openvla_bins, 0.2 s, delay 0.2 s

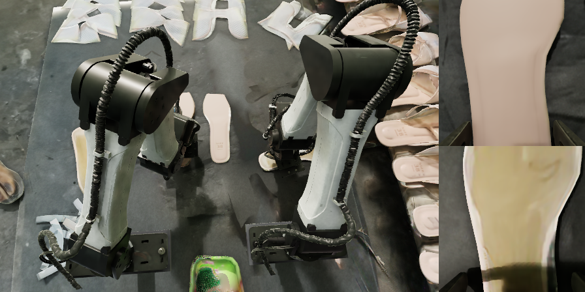R 210 28 770, 30 19 93, 29 91 -28, 93. L -126 -15 765, -6 -21 98, 100 -3 5, 74. Camera 749, 3 -30 -95

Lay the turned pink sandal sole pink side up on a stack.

128 129 128 128 128 128 244 128 128 128 128 128 128 171
